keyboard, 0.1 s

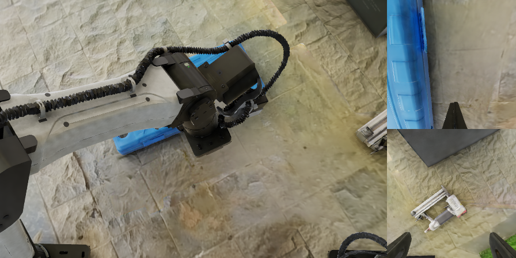R 485 394 268, 3 87 48, 100 -1 -5, 94. L 1 656 236, 12 99 10, 39 5 -92, 0. Camera 716, -4 94 35, 100 4 0

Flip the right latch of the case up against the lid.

L> d17 f3 w13 i1 l1
